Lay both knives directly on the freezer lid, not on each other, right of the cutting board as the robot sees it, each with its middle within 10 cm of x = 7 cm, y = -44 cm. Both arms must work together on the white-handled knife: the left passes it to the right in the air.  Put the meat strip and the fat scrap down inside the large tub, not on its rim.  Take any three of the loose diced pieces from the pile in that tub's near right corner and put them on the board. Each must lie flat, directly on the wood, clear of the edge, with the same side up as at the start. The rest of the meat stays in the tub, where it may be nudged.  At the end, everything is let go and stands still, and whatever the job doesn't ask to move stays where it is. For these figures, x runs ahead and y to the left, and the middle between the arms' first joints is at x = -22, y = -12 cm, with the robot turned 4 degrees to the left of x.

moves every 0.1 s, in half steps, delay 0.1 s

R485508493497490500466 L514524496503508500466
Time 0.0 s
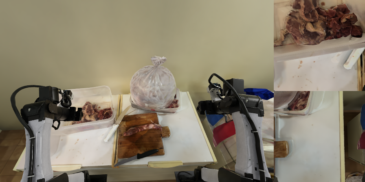C547 R586639344499586551600500503092 L409641339498588547600502501092

R470516486494482501466 L527546489506516499466
R454526477491474498485 L542562483508526499484
R443526471491468498500 L552562481513532497500
R443522466493466499500 L555564481511534496500
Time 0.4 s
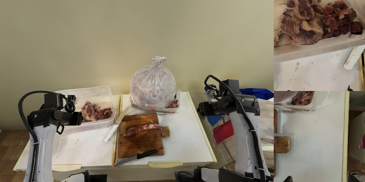C547 R582642343496588547599500510059 L412650338500587549600502496059

R460510472497474500500 L543542486508526496500
R459512471497474500500 L543542489508528496500
R452516470496470499500 L547550490511530496500
R443520466494466501500 L555564483509534495500
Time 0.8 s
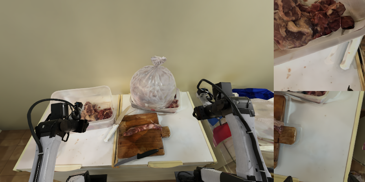C547 R575646340491590542597499523059 L417660336507585553599502484059

R458512473497474500500 L544544487507528495500
R458512473497474500500 L544544487508528494500
R453516469494470501500 L547550490511530493500
R446522465493466499500 L557564482511534493500
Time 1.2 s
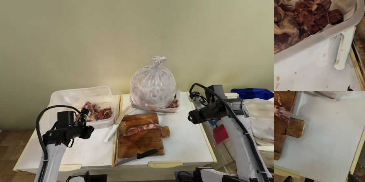C547 R569649337487592538593499536059 L423670334515582554596501472059

R460514472496474499500 L544542487508528494500
R460514472497474500500 L543544489508526494500
R459516468496472499500 L544552494511526493500
R450520464494468498500 L549572488509528492500
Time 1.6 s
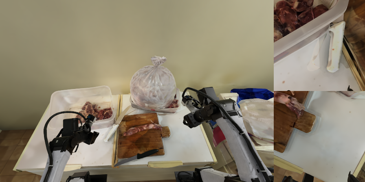C547 R562652334483593532587499549059 L429679332523579556592501461059

R465514474496476499500 L537550489506522492500
R465514474497476497500 L531550494506518492500
R462518471497474497500 L530554504512516492500
R454524467495468496500 L532574503510514490500
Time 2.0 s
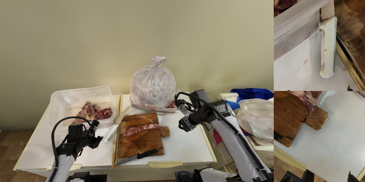C547 R555655330480595526580500560059 L433689332530576558589501454059

R469514477498478496500 L527554496506512492500
R461518478499472494500 L520528491499510494500
R448526472496466492500 L517506496499508494500
R458524476495472493500 L513498500501506496500
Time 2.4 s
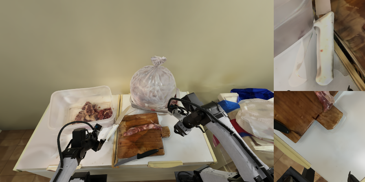C547 R548659326479596520570500571059 L435698332533573560587501451059

R457528477496470492500 L513500500501506496500
R448534475495464491500 L511500499501506496500
R457530477496470492500 L510502498500506497500
R455534479495468491500 L507502498
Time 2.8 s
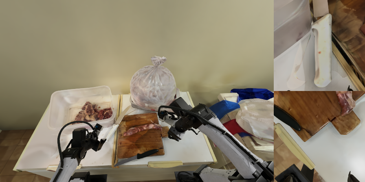C547 R539663322480597513556500583059 L435697332535572560587500450059

R446534474496464489500
R458530478496470492500
R457534477496468489500
R449534474496464489500
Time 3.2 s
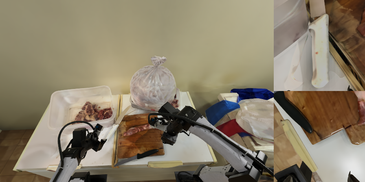C547 R531667318483598508542500591059 L436697332536572559586499448059

R457528477498470490500
R454530480498468490500
R445532478500462490500
R456526484501468493500
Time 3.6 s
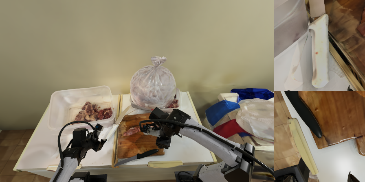C547 R524673314488599502526501597059 L436697332536572559586499448059

R451528488501466493500
R444528490504462493500
R451522490502468494500
R453522495504468495500
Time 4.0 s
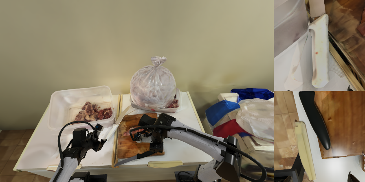C547 R516680310494600498508502600059 L436697332536572559586499448059

R450516500504470498500
R446520499505468497500
R463514501504476498500
R469508503506478499500
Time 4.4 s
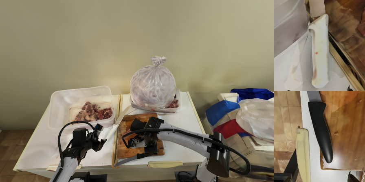C547 R510685309499600498494502600059 L436697332536572559586499448059

R468504504504480501500
R465506505504480501500
R469508503503482500500
R472504503504484501500
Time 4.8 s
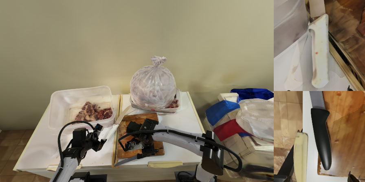C547 R507687308501600498486502599059 L436697332536572559586499448059

R472504503503484503500
R473504504503486503500
R473504504504486501500
R476500504503488503500
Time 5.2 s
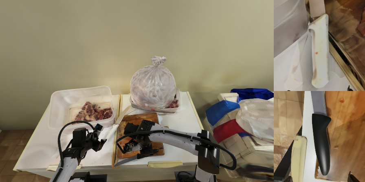C547 R504689308503600498481502598059 L436697332536572559586499448059

R479496503503490503500
R483494504502492504500
R485494506502494504500
R486494504503494503500
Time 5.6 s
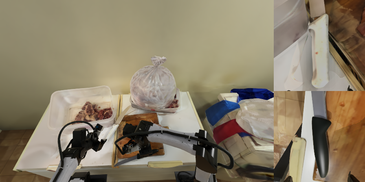C547 R503690308503600499478502598059 L436697332536572559586499448059

R486494504503496503500
R490496502
R494498501
hold
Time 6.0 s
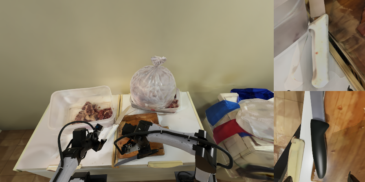C547 R502689309502600500477501597059 L436697332536572559586499448059

hold
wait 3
R503524500500498500500 L506520508505496497500
R505548497 L516540516511492493500
R518570491498496496500 L518560510504490493500
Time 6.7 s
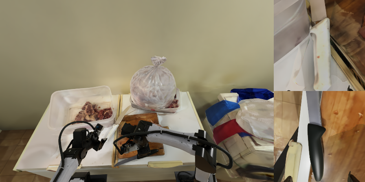C547 R500690310499600501476498597059 L437698334537568563585502448059

R529574487495496491500 L513562506496488492500
R527564489496496492500 L508554506495488493500
R525554489496498492500 L503542505497488495500
R526540490496498492500 L500526500495490496500
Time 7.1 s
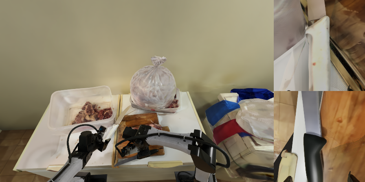C547 R500699309498600502474498597059 L440707336537565566587502450059

R525536489496500492500 L499522502495492496500
R523534491495500493500 L501518506498494496500
R523534491496500492500 L501516506
R523534491496500492500 L502520501
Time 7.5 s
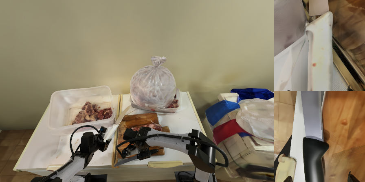C547 R500703309498600502473498596059 L440711337536565567588501452059

R522534492496500492500 L502518501
R522534489495500493500 L502516504
R523534491495500493500 L502516501
R523528491496500492500 L500510500
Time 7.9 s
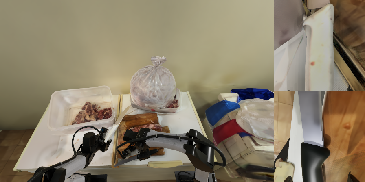C547 R500706309498600502473498596059 L441714338536566566588500452059

R523522491496500492500 L500504500
R522516492496502492500
R520516491495502493500
R520516491495502493500
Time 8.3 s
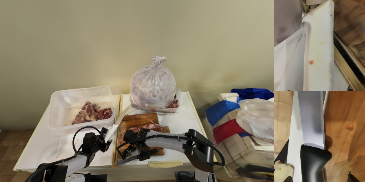C547 R501707309499600502473498596059 L441715337536566566588500453059

R522514492495502493500
R518512494497502495500
R511506496
R507504498
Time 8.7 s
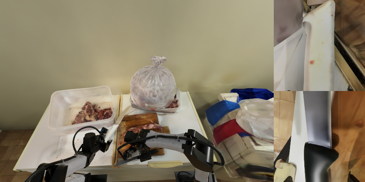C547 R502709308501600501473500596059 L441715337536566566588499453059

R504502498
hold
hold
hold
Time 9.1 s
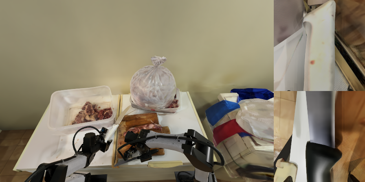C547 R503709308502600500473500596059 L441715337536566566589499454059

hold
R500498500500500500460 L500500500502500501460
R500498500500500500460 L500500500502500501460
R500498500500500500464 L500502500499500502463
R499498502500500500470 L498502499499500502466
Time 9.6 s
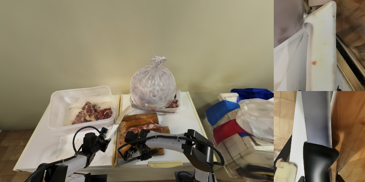C547 R503709308502600500473500596031 L441715338535566566589499454035

R497498500500500500470 L500500500499500502466
R497498500500500500470 L500500500500500500466
R499472502
R499444502
R502420510503512505490
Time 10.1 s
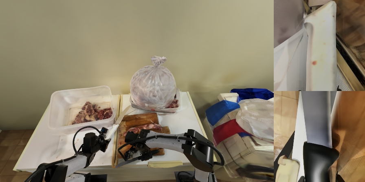C547 R505708307505600499473503596031 L441715338535566566589499454035

R502404523507522514490
R501420521507522514490
R510440529509532515490
R523464529508540512490
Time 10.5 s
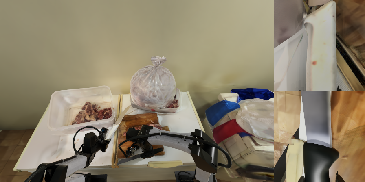C547 R508700308507600498481503598031 L441715338535566566589499454035

R541474529507548511490
R551482526506552508490
R552484525505554507490
R548486527506554508490
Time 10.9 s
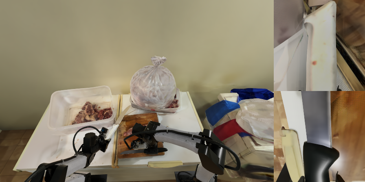C547 R515698312506600498504502600031 L441715338535566566589499454035

R548488527506554508490
R549488525506554508490
R551488526505554507490
R551488526506554508490
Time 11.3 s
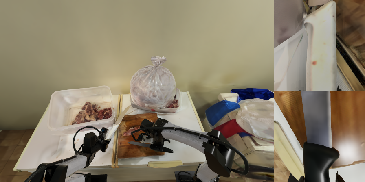C547 R525699315505600497531501595031 L441715338535566566589499454035

R549488525506554508490 L501482493
R548490524508552506490 L500466484
R545490524506552505490 L501436483503502500490
R545492524506550505490 L504414485508504499490
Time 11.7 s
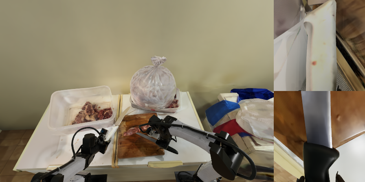C547 R534699319505600497556500583031 L441714333535569563589497454035

R533490520506538505490 L506416502514504499490
R534490518508538506490 L511408499518516497490
R539490522508542506490 L516404484518528497490
R532490518508534506490 L517420488518528497490
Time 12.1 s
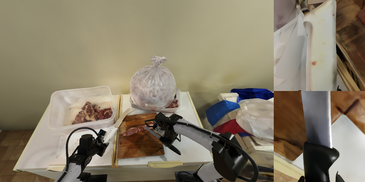C547 R541700322504600496572500569031 L440708326536573558588495452035

R532490518508536506490 L520416491525536495490
R537492521507540504490 L522418477521542494490
R548492524507546504490 L545424467521548494490
R546492525507548504490 L572418476528550492490
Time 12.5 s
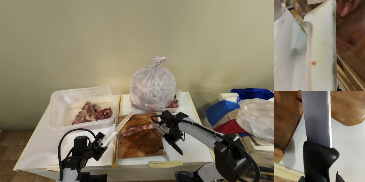C547 R547701324504600496585499553031 L441702319544573553580494441035

R533492520507536504490 L566428487526540493490
R529490519509532505490 L571446496519524493490
R532492518507532504490 L579458508516510493490
R534492518507534504490 L581464512513500490490
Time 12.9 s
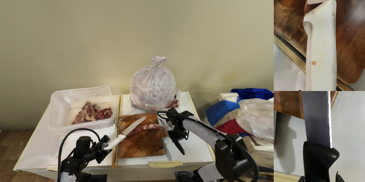C547 R554701327503600495594499535031 L452696316557567548565499424035

R534494518507534504490 L571482512505488491490
R536498519507536504490 L567500516498482493490
R534498518507534504490 L561508517497482495490
R533516514507528504490 L558508517498482496490
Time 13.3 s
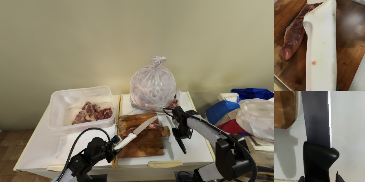C547 R560702330502600495598498518031 L468693316562562548560501420035

R528530510506522502490 L556502517501482496490
R525536505504516501490 L551496516501484496490
R520532504502512501490 L544490519504486495490
R516532503500508500490 L531474523506488492490
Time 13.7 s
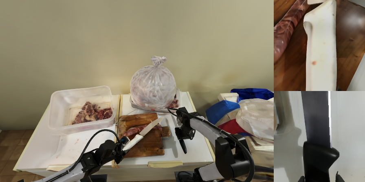C547 R564707331502600498600499507031 L477698315560565547562499422035

R513530500 L521464522509490489490
R508526499 L518454522510492488490
R508522499 L517454520510494488490
R509520502 L519456518509496489490
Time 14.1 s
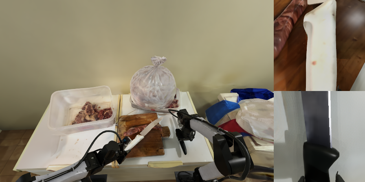C547 R566711331502600498600499504031 L478700316557566549565500424035

R509518502 L519456518509496489490
R507518501 L516462516508498491490
R507518501 L508478509505498494490
R507512501 L503490503
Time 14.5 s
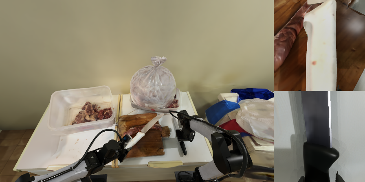C547 R567714331501600498600499503031 L480695318559562552566500425035

R504506501 L502496501
R503502503 L502496501
R503500503
R503502503
R503502503
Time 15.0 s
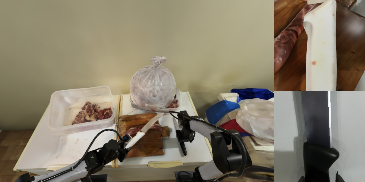C547 R567715331502600497600499503031 L480695318559562552567500425035

R503500503
hold
R502500501502500501534
R500500503502500501534
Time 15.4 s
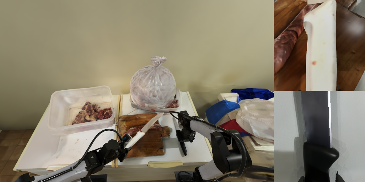C547 R568716331501600498600499504034 L480695318559561552567500425035

R500498500500500500526
hold
hold
hold
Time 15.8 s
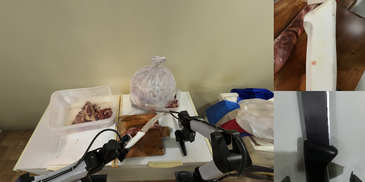C547 R568716331501600498600499504064 L480694318559561552567500425035

R497472500
R497444500
R480404512506508502500
R460372532516514503500
R428374534517528501500
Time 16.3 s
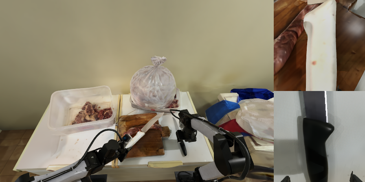C547 R567708328502600492600498503064 L480694318559561552567500425035

R403388529514540501500
R390404520512552502500
R387410518509560502500
R385418517506566502500
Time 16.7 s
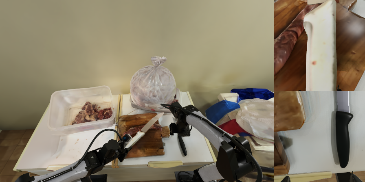C547 R552690331502600497600498491064 L480694318559561552567500425035

R385422514503568503500
R393436513503564503500
R402450512503558503500
R410462509503552503500
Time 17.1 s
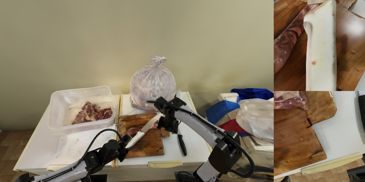C547 R535678332502600498594498466064 L480694318559561552567500425035

R438474506503540503500
R435482506503538503500
R427486507502538501500
R408488507502540501500
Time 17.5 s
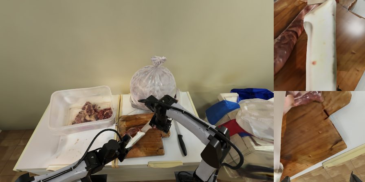C547 R523674333500600499586499450064 L480694318559561552567500425035

R435492503502532501500
R437498505503532503500
R429500504503534503500
R411506504503536503500
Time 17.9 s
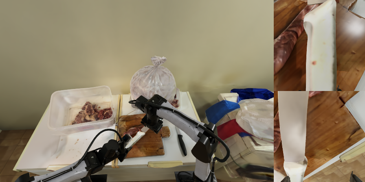C547 R512674334499600500578501438064 L480694318559561552567500425035

R436508499500528500500
R448524491498524499500
R455532486500518497500
R450538482500514497500
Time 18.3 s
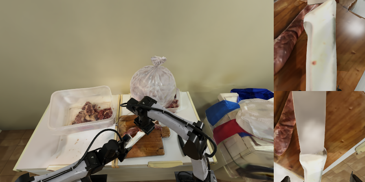C547 R502677333499600499571500430064 L480694318559561552567500425035

R454540483500512497500
R471528491500510497500
R482528493500508497500
R487532494500506497500
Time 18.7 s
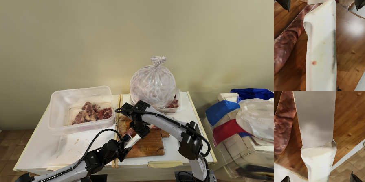C547 R496681331499600499568499427064 L480694318559561552567500425035

R489536491498504496500
R493534489498504496500
R494532492498504496500
R495530491498504496500
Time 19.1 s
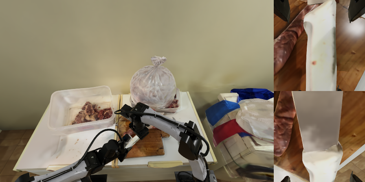C547 R495685331499600499567500426064 L480694318559561552567500425035

R492528491
R493530489
R493524489
R496518492
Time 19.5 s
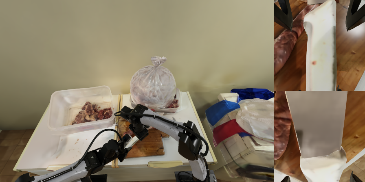C547 R495688330499600499567500426064 L480694318559561552567500425035

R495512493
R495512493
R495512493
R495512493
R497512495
